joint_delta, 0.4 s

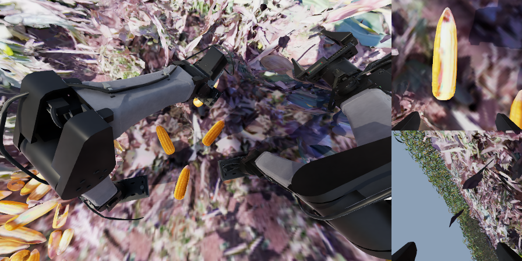R joints -54 72 48 1 -59 96, 316 -435 433, 97 12 -20, -23 43 -87, 80. L joints -52 117 88 -31 -2 -4, 319 -140 246, 34 -35 -87, -74 -67 -2, 75. Camera 48 -14 715, 24 -11 -96, -18 -98 7

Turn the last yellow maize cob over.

R500500500500500500501 L539573583474536549501
